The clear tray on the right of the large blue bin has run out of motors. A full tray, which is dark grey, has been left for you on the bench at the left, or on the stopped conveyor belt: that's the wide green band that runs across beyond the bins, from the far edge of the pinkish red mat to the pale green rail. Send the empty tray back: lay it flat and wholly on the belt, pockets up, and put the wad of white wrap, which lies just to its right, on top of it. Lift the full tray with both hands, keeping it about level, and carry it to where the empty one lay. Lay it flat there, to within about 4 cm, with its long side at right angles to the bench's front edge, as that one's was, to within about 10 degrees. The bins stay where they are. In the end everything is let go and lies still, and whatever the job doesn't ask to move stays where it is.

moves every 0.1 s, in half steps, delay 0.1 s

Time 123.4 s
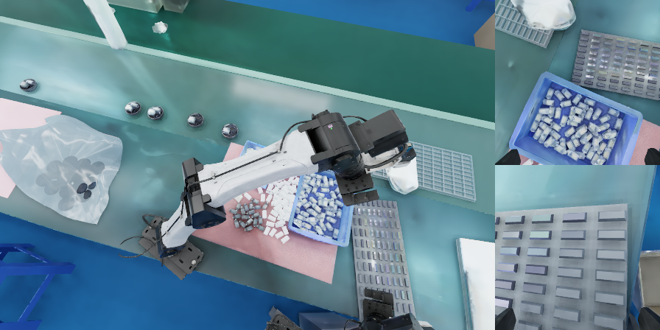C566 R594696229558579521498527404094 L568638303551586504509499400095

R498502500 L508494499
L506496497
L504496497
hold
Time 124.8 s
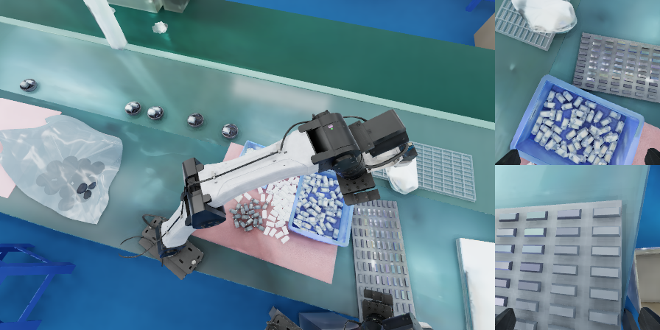C566 R594696228556581517496524403094 L569638303553585504509499400095

R502490533504502497500
R495488540506504497500
R490486547510506497500
R490486549512506498500
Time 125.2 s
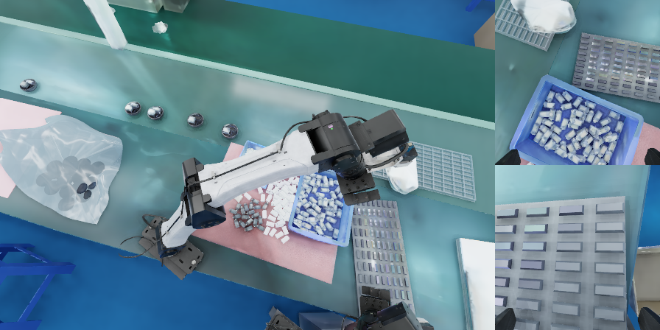C566 R592697230557581513495520402094 L569637303553585504509499400095

R494484544514506500500
R497484542514506500500
R497484542516506500500
R494484546516504500500
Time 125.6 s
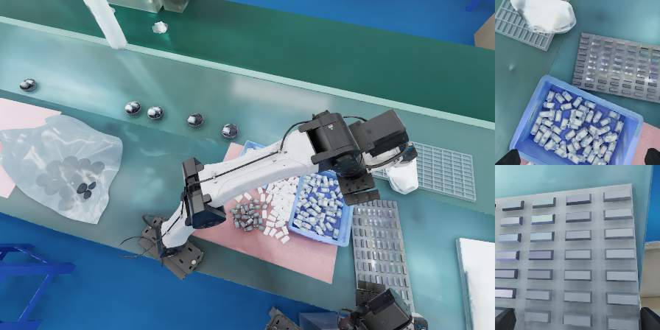C566 R590697232558581509490518402094 L569637303553585504509499400095

R496482544516502498500
R496482546516502500500
R495482550518500500500
R497482552520500501500
